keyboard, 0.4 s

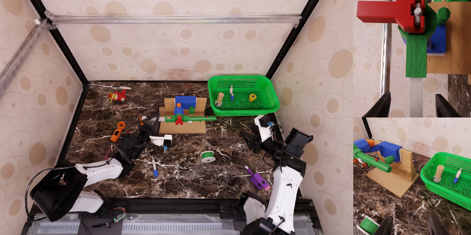R 291 678 361, -53 36 77, 83 2 56, 43. L -84 703 428, 51 -2 86, 1 100 2, 54. Camera 912, 0 85 53, 100 0 0

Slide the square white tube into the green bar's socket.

L> f1
